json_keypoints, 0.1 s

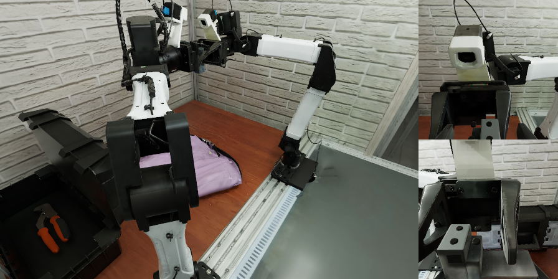R 281 -73 441, 0 100 -3, 100 0 -2, 60. L 262 -64 471, -1 -100 7, -100 1 1, 55. Camera -159 406 606, 51 -63 -58, -78 -63 0
{"right": {"points": [280.5, -193.1, 444.9, 241.0, -73.1, 441.5, 320.7, -73.4, 440.0]}, "left": {"points": [262.8, 56.0, 462.4, 224.3, -63.4, 471.3, 299.4, -64.0, 470.5]}}

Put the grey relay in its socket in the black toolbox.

{"right": {"points": [280.6, -193.1, 445.0, 261.3, -73.2, 441.2, 300.4, -73.3, 440.3]}, "left": {"points": [265.1, 47.0, 457.6, 228.8, -73.2, 464.4, 304.0, -72.4, 463.2]}}
